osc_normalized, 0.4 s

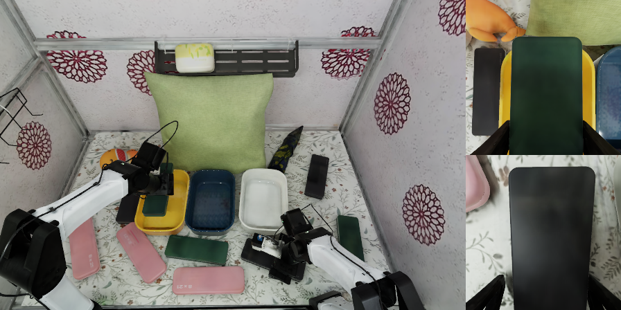R 169 -208 17, 10 31 -95, 93 -37 -2, 86. L 381 166 130, 45 -1 -89, -2 -100 0, 70. Camera -108 -69 878, 64 -1 -77, -2 -100 0

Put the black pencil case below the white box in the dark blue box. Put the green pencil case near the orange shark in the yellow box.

[0.004, 0.003, 0.005, 0.000, 0.000, 0.000, -0.99, 0.000, 0.000, 0.000, 0.000, 0.000, 0.000, 0.34]
